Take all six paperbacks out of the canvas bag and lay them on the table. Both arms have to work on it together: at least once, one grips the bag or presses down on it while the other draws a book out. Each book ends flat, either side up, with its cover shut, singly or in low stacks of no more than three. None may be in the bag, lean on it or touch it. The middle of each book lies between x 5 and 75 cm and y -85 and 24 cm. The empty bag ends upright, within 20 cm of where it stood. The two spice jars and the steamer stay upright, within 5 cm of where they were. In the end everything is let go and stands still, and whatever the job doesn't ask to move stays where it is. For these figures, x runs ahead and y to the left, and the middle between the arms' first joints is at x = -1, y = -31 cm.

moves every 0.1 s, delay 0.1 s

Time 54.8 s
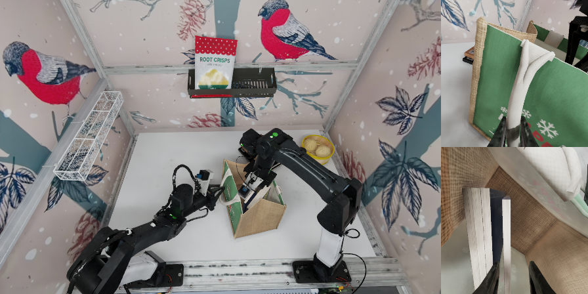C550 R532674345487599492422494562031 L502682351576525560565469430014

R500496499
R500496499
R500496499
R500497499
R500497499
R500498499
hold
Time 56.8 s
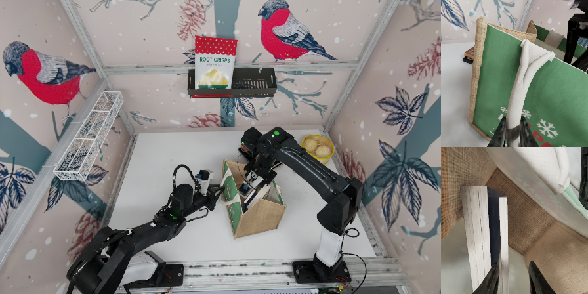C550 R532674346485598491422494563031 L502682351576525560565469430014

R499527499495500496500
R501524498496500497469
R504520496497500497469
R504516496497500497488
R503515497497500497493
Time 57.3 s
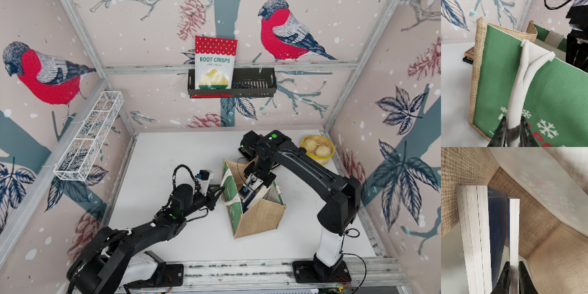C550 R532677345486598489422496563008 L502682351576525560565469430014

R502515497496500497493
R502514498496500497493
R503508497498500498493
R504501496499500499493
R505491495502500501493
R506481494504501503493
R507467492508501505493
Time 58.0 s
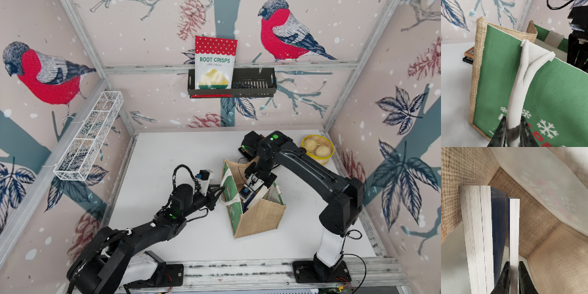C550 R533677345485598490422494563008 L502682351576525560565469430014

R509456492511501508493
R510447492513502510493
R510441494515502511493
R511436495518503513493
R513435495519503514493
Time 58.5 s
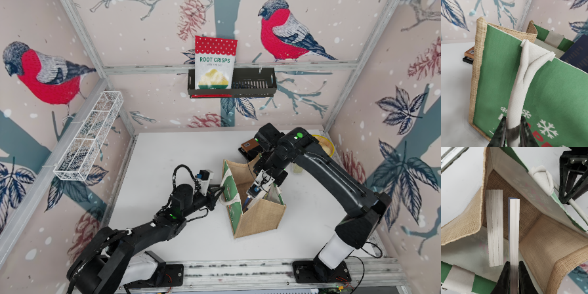C550 R536659342473596505425476561008 L502682351576525560565469430014

R515437496519503514493
R515438499519503514493
R513444502517503513493
R511449502516503513493
R508455503514502512493
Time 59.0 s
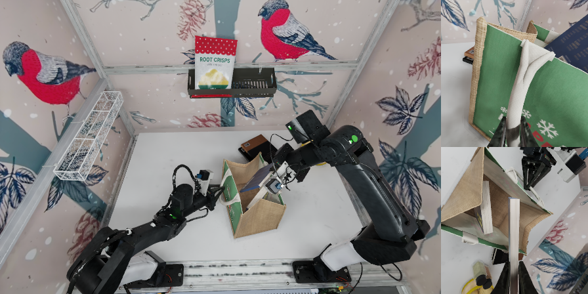C550 R544634340456585530435447555008 L502682351576525560565469430014

R507459503513502511493
R502470504510501508493
R498481504507500505493
R496489504504500503493
R496492504504500503493
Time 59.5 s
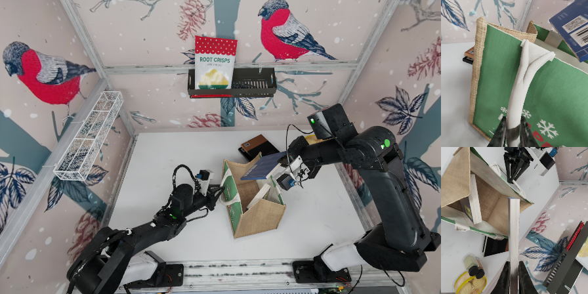C550 R546625340451579537440439552008 L502682351576525560565469430014

R495492505504500503493
R495492506504500503493
R495492506504500503493
R496493506503500503493
R496494504503500502493
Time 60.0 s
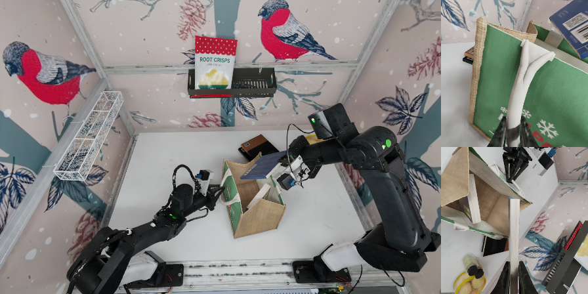C550 R546625340451578538440438551008 L502682351576525560565469431014

R497496503
R498498502
hold
hold
hold
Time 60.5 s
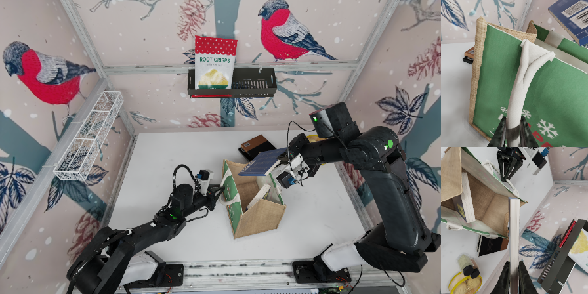C550 R545623341449576540442435549008 L502682351576525560565469431014

R500502501
R500502501
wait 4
R501498506502500503493
R501495512504499506493
R503492524507498510493
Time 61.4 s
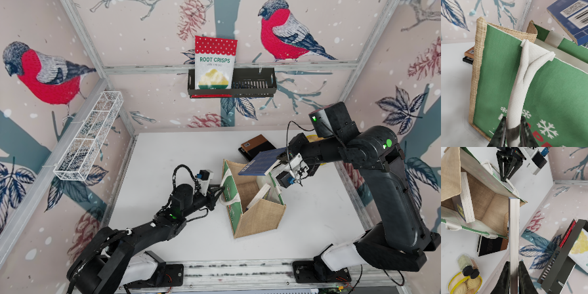C550 R545623342449576540442435549008 L502682351576525560565469431014

R507490532510497513493
R510490536512497513493
R511491537514497513493
R510492537514496513493
R504491524512495510493
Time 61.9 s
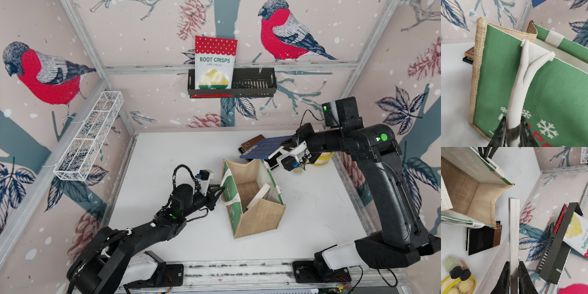C550 R552624357443566548454425548008 L502682351576525560565469431014

R505493523512496508493
R508498525511497508493
R513504531510499508493
R513502527509500506493
R510503527510499506493
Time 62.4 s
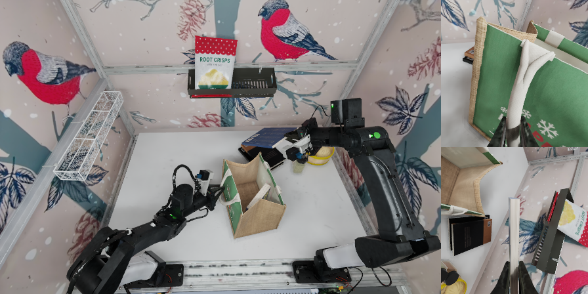C550 R558627369439557555462418543008 L502682351576525560565469431014

R509508529510499506493
R513516533508500506493
R512511528508500505493
R510511528508500504493
R510515528508500505493
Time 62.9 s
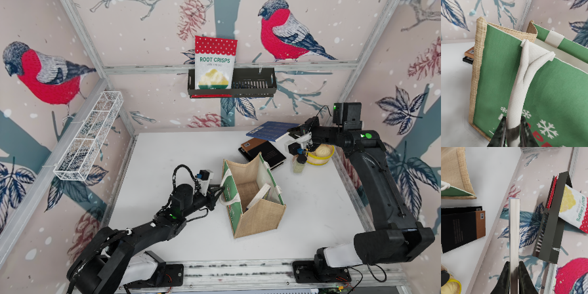C550 R563633380439550561469413539008 L502682351576525560565469431014

R512522531508500505493
R511519527506500504493
R509520525507500504493
R507521524508500504493
R508527524508501505493
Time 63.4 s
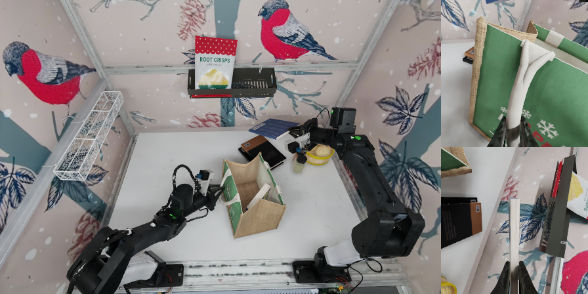C550 R568643390439545565472411535008 L502682351576525560565469431014

R507522521506501504493
R506524519506501504493
R504525517507500504493
R503533516507500504493
R503528513506500503493
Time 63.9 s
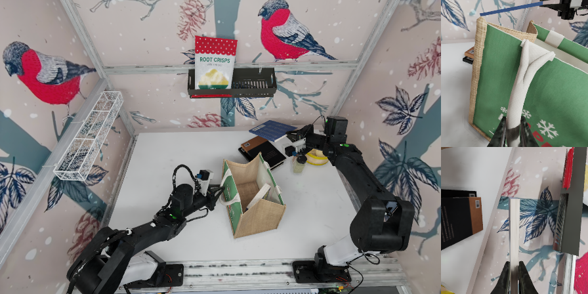C550 R570656397439540568476408533008 L502682351576525560565469431014

R501528511506501502493
R500526509507501502493
R499533509507501502493
R500528508505501502493
R499529505504501502493
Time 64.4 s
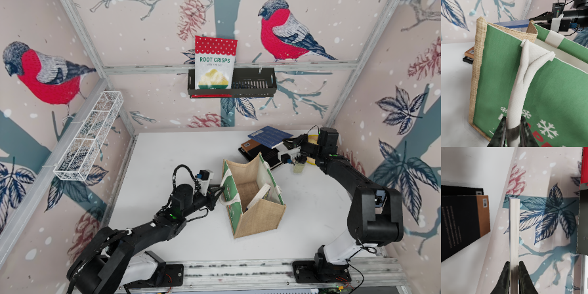C550 R570671400439537570479407531008 L502682351576525560565469431014

R497528503504501501493
R497528501503501501493
R495533499500501501493
R494534496498501501493
R495532497
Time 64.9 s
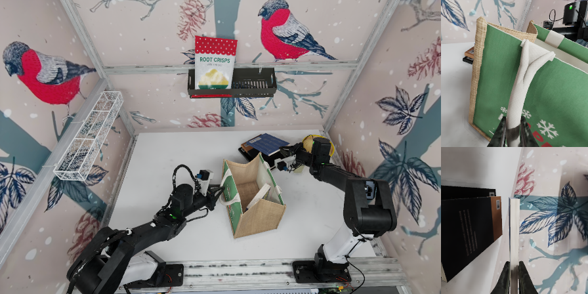C550 R569685400439537570481407532008 L502682351576525560565469431014

R497531498
R499527500
R500523500
R501522498503500500493
R502524495
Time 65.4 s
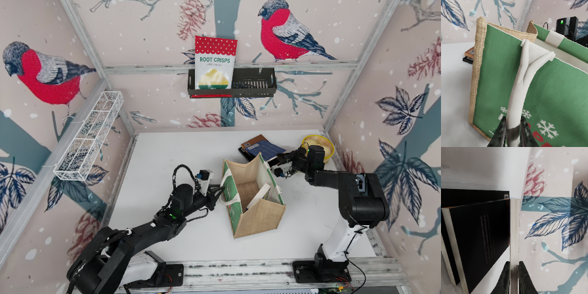C550 R568696400439537570481408533008 L502682351576525560565469431014

R502523493
R502523493499500500526
R501523492498500500526
R501525492497500500521
R501522492
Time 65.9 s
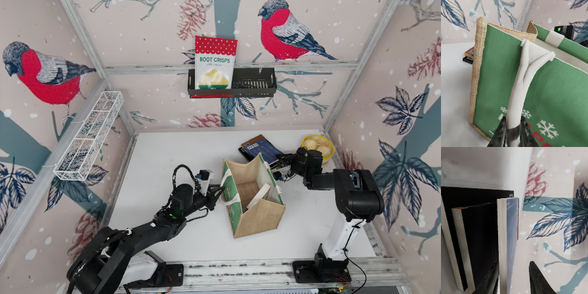C550 R568702399439536571481407531031 L502682351576525560565469431014

R502515494
R502513494
R502514494
R502518493
R502519493
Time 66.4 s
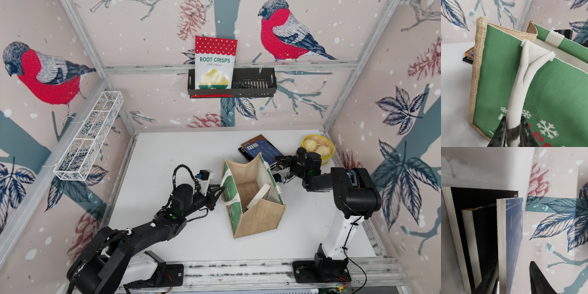C550 R568705399439535571481407530032 L502682351576525560565469431014

R502516493
R502512494
R502509494
R502509493
R502510493
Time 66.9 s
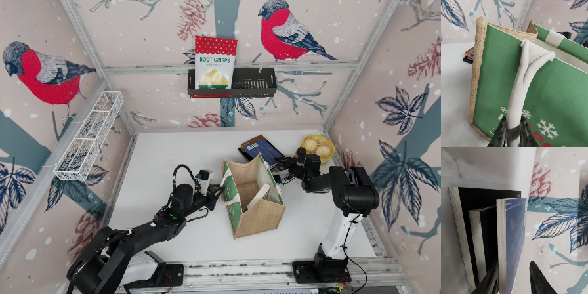C550 R568707399439535571481407530032 L502682351576525560565469431014

R502510493
R502509494
R502506496
R500503498
hold
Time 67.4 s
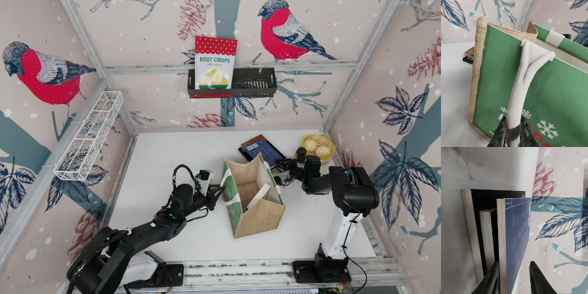C550 R569709398439537571482407533032 L502682351576525560565469431014

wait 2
R501502493499499500500
R503504486498498500500
R507502480494498500500
R509496478492497499500
R510484476488497499500
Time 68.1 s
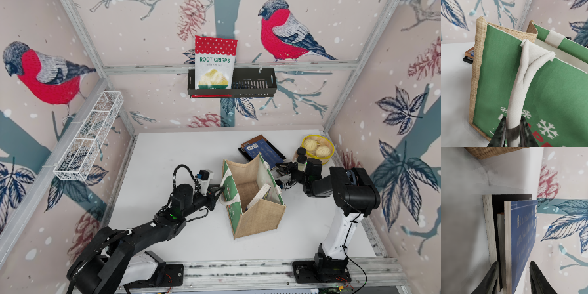C550 R570712393438540568481409536032 L502682351576525560565469431014

R510478472485496498500
R505468467480495498500
R500460466476494497500
R493449463475494496509
R488446459473495494509
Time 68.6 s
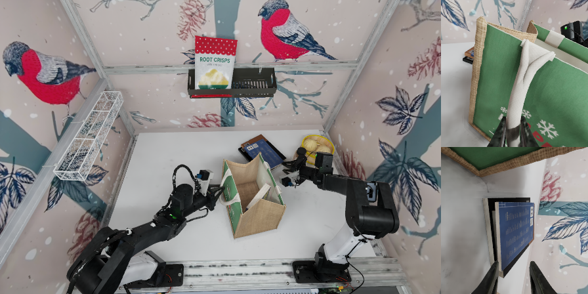C550 R574698387437550560476415547034 L502682351576525560565469431014

R483448453472495492506
R480451450471496490500
R476455446472495486500
R475457443473496484500
R471461439474495481500
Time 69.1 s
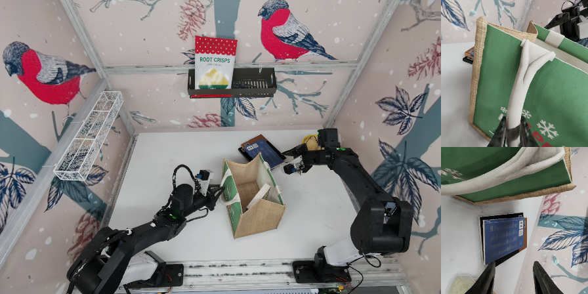C550 R566672378439566543464428560040 L502682351576525560565469431014

R471462437475495479500
R475473440477496479500
R479486446478498480500
R484498451479499480500
R484503454482499481500
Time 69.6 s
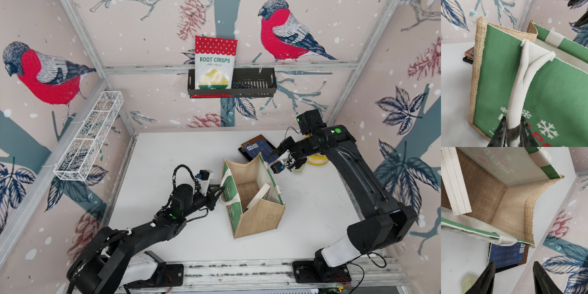C550 R549655362449582524444447563040 L502682351576525560565469431014

R484503458486499483500
R489504462489500485500
R492505468491501487500
R496505474492501488500
R498504477493501490500
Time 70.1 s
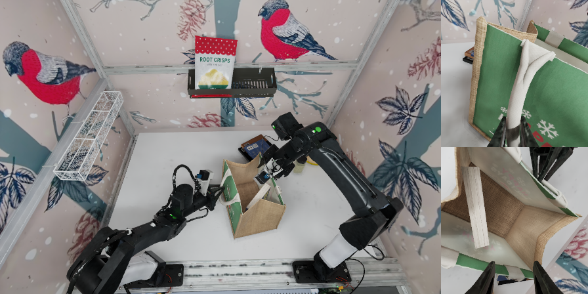C550 R539656350460591510432463564040 L502682351576525560565469431014

R499503481494501491500
R503501484496501493500
R503500485497501494500
R503500486497501494500
R502500485497500494500
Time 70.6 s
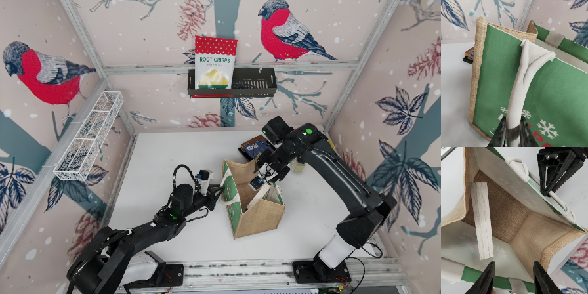C550 R535658347464593506429469564040 L502682351576525560565469431014

R502501485496499494500
R502501486496499494500
R503500487497500495500
R505499489498501495500
R507498490498501496500
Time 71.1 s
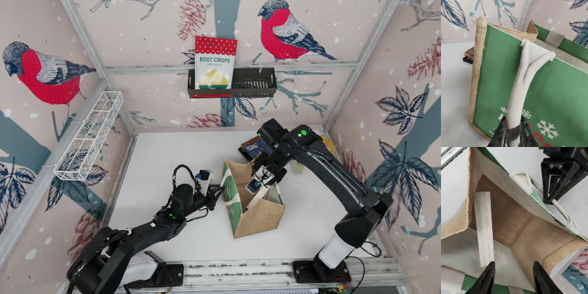C550 R533659344466594503427471562040 L502682351576525560565469431014

R508498491498501496500
R508498491498501496500
R508498491498501496500
R507497492499501496500
R505497495
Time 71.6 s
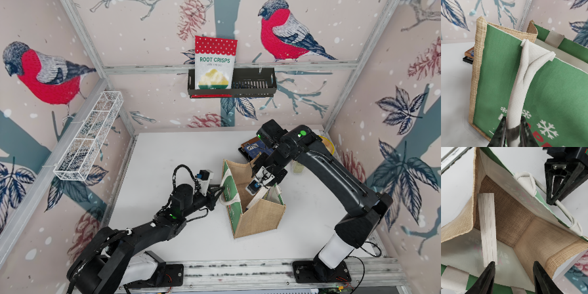C550 R534659343468595502427474563040 L502682351576525560565469431014

R503497497
R502498499
R501498499
R500497500
R499497500
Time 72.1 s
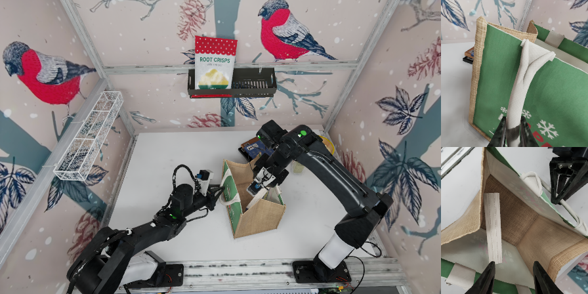C550 R535659342470596502427476564040 L502682351576525560565469431014

R499497500
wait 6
R501511496497498497500
R502521492494497494500
R504533488491495490500
R505542486489494487500
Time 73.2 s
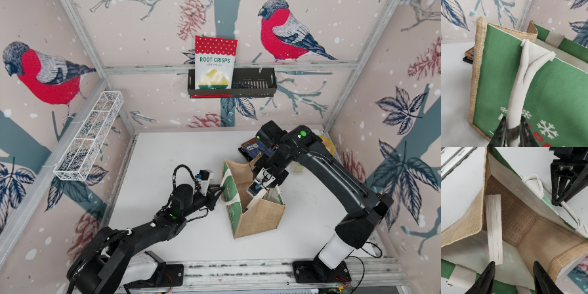C550 R535660341472596500426478563040 L502682351576526560565469431014

R505541491490495487500
R504539496491497488500
R503534499492498490500
R502530500493498491500
R501527501494498493500
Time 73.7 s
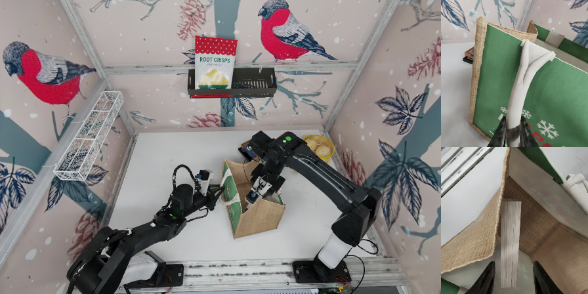C550 R536670338483598491422492562040 L502682351576526560565469431014

R501526501495498494500
R498526503496499495500
R495525505497499496500
R492524508497499497500
R492523508497499497500
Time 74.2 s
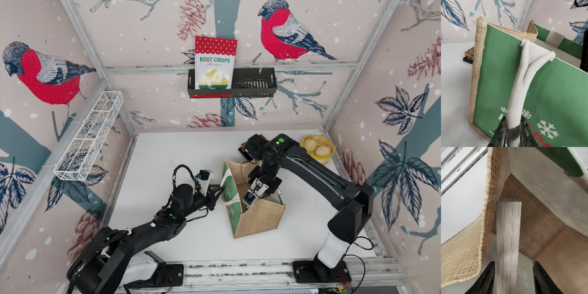C550 R535675339486598489421496562040 L502682351576526560565469431014

R494521506497499497500
R495522506497499497500
R496522504496499496460
R496521504496499496460
R497521504496499496480
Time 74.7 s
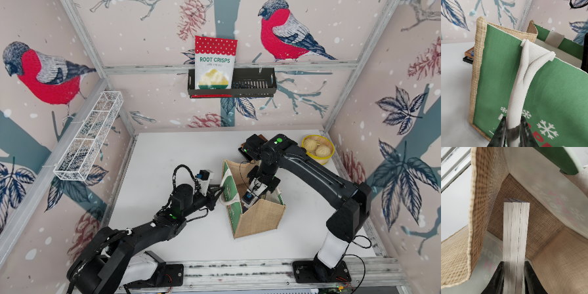C550 R534675340485598490421494561010 L502682351576526560565469431014

R501521501495499495500
R501520500495499495500
R502519499495499495500
R504511499497500495500
R505503498499500496500
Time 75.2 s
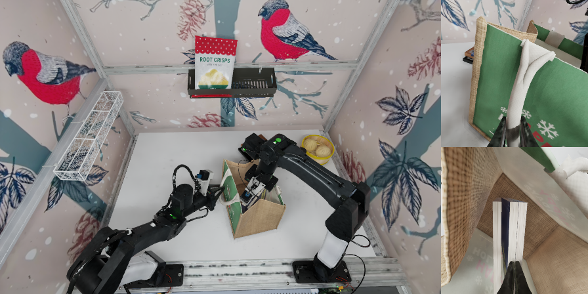C550 R532675341483598491421492561000 L502682351576526560565469431014

R506488499503500499500
R507473499507501501500
R509453499513501506500
R510436497518501510500
R514426492522500512500
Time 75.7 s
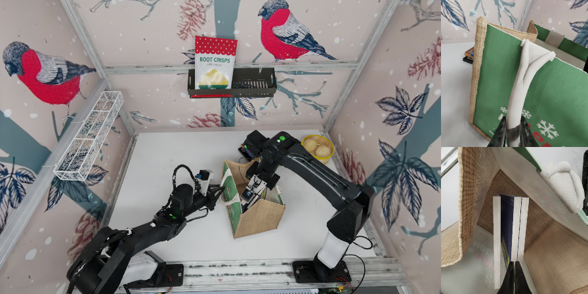C550 R533668342481598498422486561000 L502682351576526560565469431014

R517426490523499513500
R519431490522500513500
R520435492521500513500
R520439496520500513500
R521441498519501514500
